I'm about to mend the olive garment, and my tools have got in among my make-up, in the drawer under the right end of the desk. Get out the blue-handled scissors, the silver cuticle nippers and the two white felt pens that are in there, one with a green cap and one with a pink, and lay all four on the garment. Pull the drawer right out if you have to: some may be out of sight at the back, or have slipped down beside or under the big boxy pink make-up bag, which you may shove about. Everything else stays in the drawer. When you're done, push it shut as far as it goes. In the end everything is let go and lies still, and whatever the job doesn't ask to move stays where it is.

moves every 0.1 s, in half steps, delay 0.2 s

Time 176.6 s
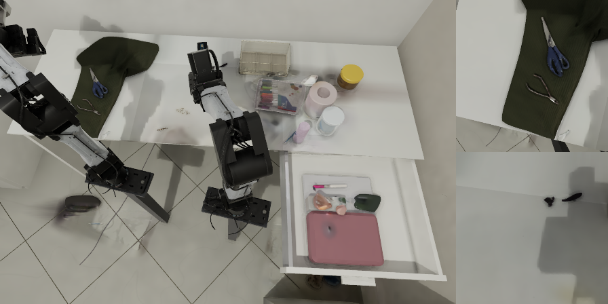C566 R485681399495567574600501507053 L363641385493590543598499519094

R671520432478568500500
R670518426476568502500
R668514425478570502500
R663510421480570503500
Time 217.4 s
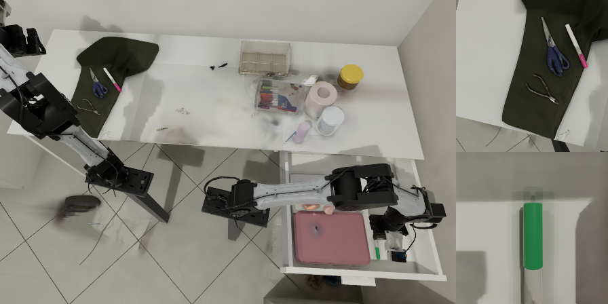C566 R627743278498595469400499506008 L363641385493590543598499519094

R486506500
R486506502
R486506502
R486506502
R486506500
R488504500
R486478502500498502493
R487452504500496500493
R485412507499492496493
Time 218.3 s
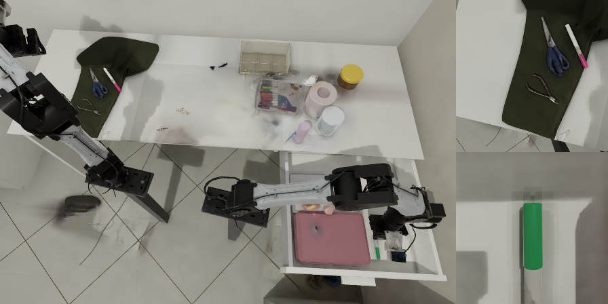C566 R627743278498595469400500506008 L363641385493590543598499519094

R495372507498490490493
R507340507497488484493
R514328508497488482493
R506356509496488487493
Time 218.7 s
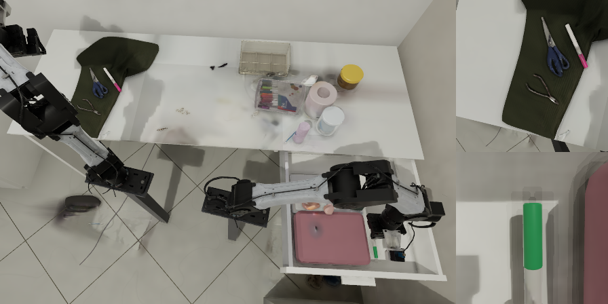C566 R624736278498595469400499505008 L363641385493590543598499519094

R496390511497490492493
R493432509498490498493
R495454507496492501493
R499462504498494498493
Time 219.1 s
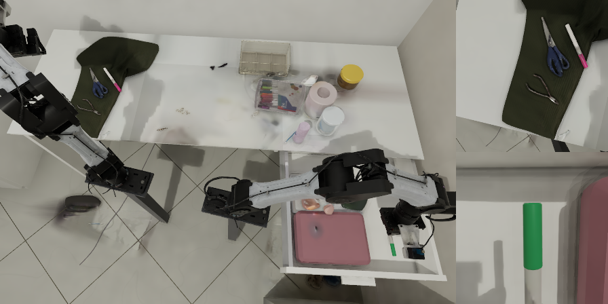C566 R626718278506595469400507502008 L363641385493590543598499519094

R503462504497494496493
R507462505497496494493
R507462505497496494493
R507462503497496494493
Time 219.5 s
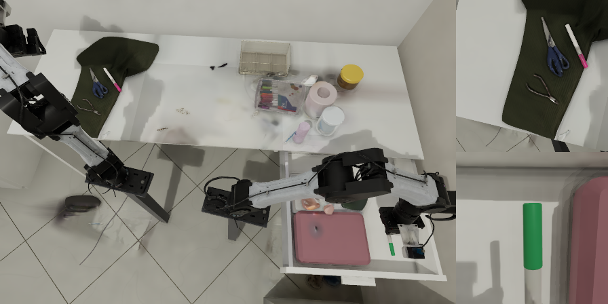C566 R625717279504595469400505501008 L363641385493590543598499519094

R508466501497498492493
R508476499497498494493
R506492497
R503502495
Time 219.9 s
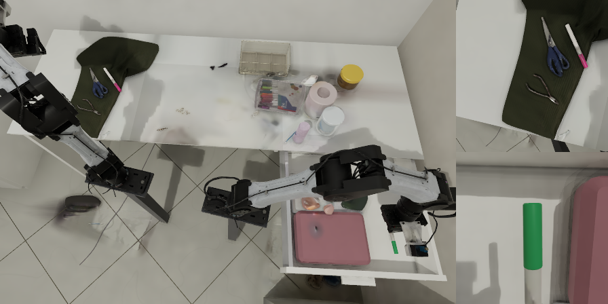C566 R625713280507595469400507499008 L363641385493590543598499519094

R499506496
R500506498
R500506498
R500506498
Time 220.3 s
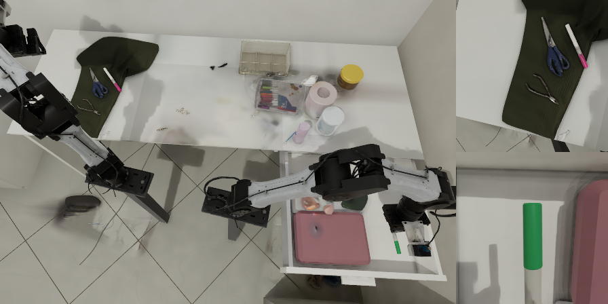C566 R626712279508594468400508498008 L363641385493590543598499519094

R500508500
R500508500
R500506500
R498506500
R498506500
R498506500
R498506500
R498506500
R498506500
R498506500
R497476505
R493446507500496502493
R476404537498482502493
R456374562496468503493
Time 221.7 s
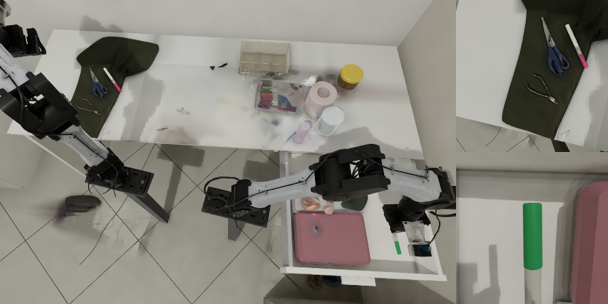C566 R626711279508594468400508498008 L363641385493590543598499519094

R426366600494450501493
R407372621492438499493
R393406632490428502493
R395436634488424502493
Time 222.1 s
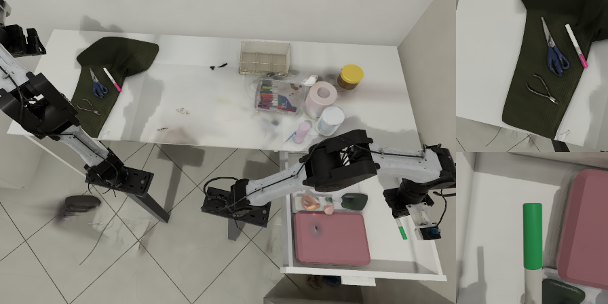C566 R620696291513594468402507481008 L363641385493590543598499519094

R397458633488424502493
R401462633489424498493
R405458632491424493493
R405454632492424489493
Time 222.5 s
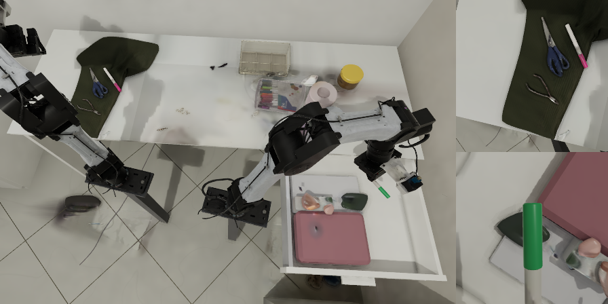C566 R602686315522593471418502442008 L363641385493590543598499519094

R403458630494422489493
R398464627494422489493
R391472622494420487493
R388474619495418485493
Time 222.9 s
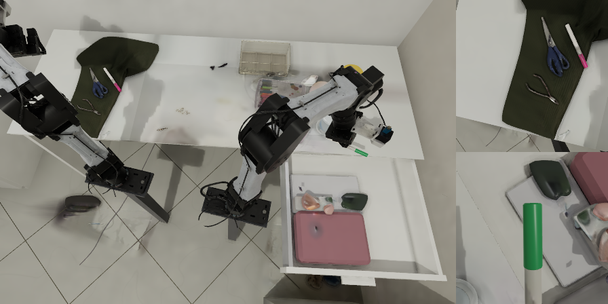C566 R585681339536591480451500413008 L363641385493590543598499519094

R383480611497416484493
R383482607501416484493
R380488602505416483493
R377492598507416483493
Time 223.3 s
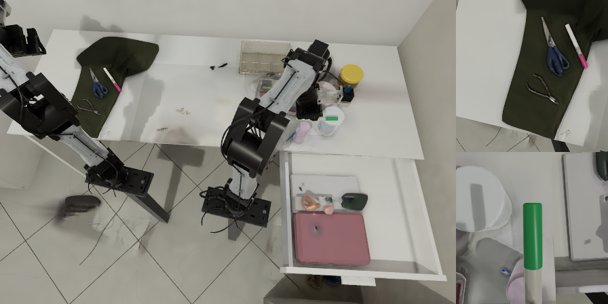C566 R564678360546589496497497400008 L363641385493590543598499519094

R374496593511414482493
R374496591513414483493
R369500587518414485493
R367500586520412488493
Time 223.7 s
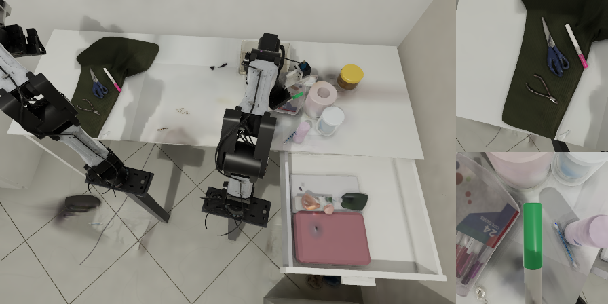C566 R541680375547586518543495410008 L363641385493590543598499519094

R360506581523412490493
R353506578525410494493
R341508576528408499493
R332506574529406503493
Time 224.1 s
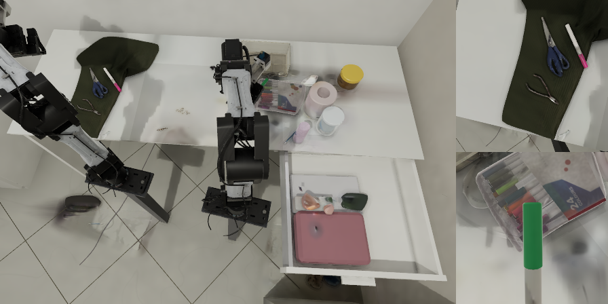C566 R519684385539583540579492439008 L363641385493590543598499519094

R321504571528404507493
R311506567526404510493
R303514556522406510493
R299518545518406511493
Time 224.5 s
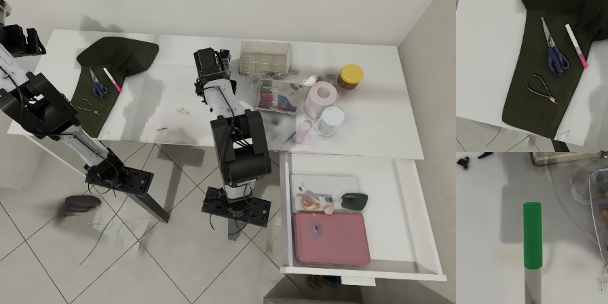C566 R495688393516579559598494481008 L363641385493590543598499519094

R297514533517410513493
R294504527517414515493
R289486522517420517493
R285476515516424520493
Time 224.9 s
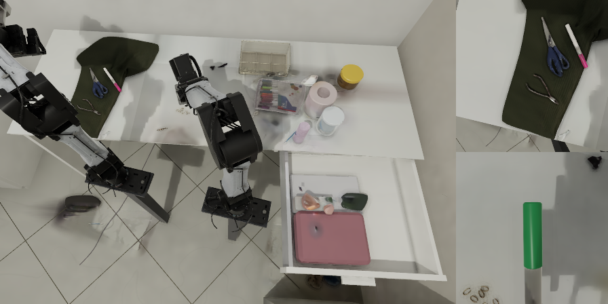C566 R466696396489579560597495525008 L363641385493590543598499519094

R287476500511430516493
R293482487507436515493
R298488472502442510493
R306494458497448507493
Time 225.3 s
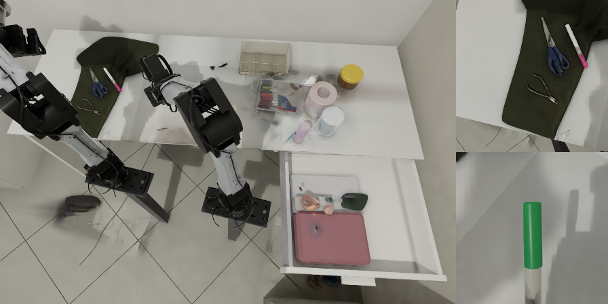C566 R435698397465577553581496558008 L363641385493590543598499519094

R314498447492452503493
R320502442490456500493
R325506439489458498493
R327510438489458496493
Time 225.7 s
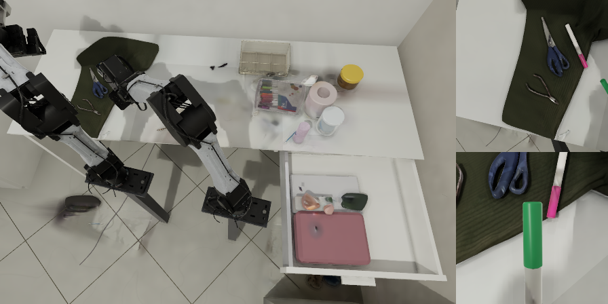C566 R404698392453577543564496577008 L363641385493590543598499519094

R347528439487460494493
R366544440486464492493
R417564453486474492493
R457576465486482492493
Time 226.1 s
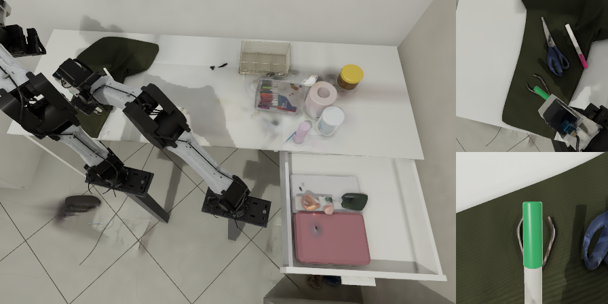C566 R374699385447578532547496588008 L363641385493590543598499519094

R492556475489488494493
R492522489492492501493
R487496496495494509493
R486488498496494511493
